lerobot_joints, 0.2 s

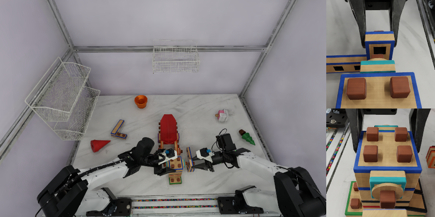R joints 16 72 25 -15 -65 -60, 166 -93 112, -7 93 -37, 100 8 1, 31. L joints -43 72 28 7 36 24, 162 7 122, 4 -87 -49, -100 -5 0, 63. Camera -127 62 878, 65 -1 -76, -2 -100 0
{"right_j1.pos": 16.1, "right_j2.pos": 71.7, "right_j3.pos": 25.4, "right_j4.pos": -14.8, "right_j5.pos": -64.9, "right_j6.pos": -59.7, "right_grip.pos": 33, "left_j1.pos": -43.3, "left_j2.pos": 72.4, "left_j3.pos": 28.2, "left_j4.pos": 6.7, "left_j5.pos": 36.3, "left_j6.pos": 24.3, "left_grip.pos": 67}

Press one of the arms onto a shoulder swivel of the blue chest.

{"right_j1.pos": 17.4, "right_j2.pos": 71.8, "right_j3.pos": 24.8, "right_j4.pos": -10.8, "right_j5.pos": -64.1, "right_j6.pos": -55.1, "right_grip.pos": 0, "left_j1.pos": -43.6, "left_j2.pos": 72.4, "left_j3.pos": 28.0, "left_j4.pos": 6.2, "left_j5.pos": 35.9, "left_j6.pos": 24.2, "left_grip.pos": 24}
